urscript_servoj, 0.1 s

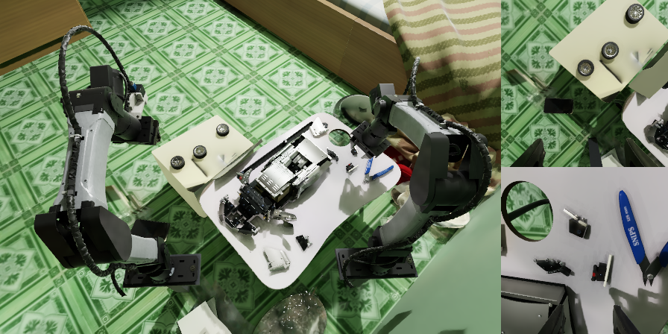R joints -3 95 67 -53 -5 48, 324 -301 352, 16 9 -98, -76 -63 -18, 42. L joints 6 78 82 -73 5 11, 294 317 504, 38 -5 -92, -11 -99 1, 67. Camera -181 34 1121, 52 1 -86, -3 -100 -3
servoj([-0.0564, 1.6526, 1.1612, -0.9218, -0.0954, 0.8351]) # right
rq_move(141) # right
servoj([0.1125, 1.3591, 1.4368, -1.2656, 0.0921, 0.2007]) # left
rq_move(72) # left

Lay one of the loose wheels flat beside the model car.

servoj([-0.0986, 1.5189, 1.3084, -1.1321, -0.0697, 0.5233]) # right
rq_move(139) # right
servoj([0.0240, 1.4668, 1.2947, -0.9784, 0.1028, 0.2430]) # left
rq_move(75) # left
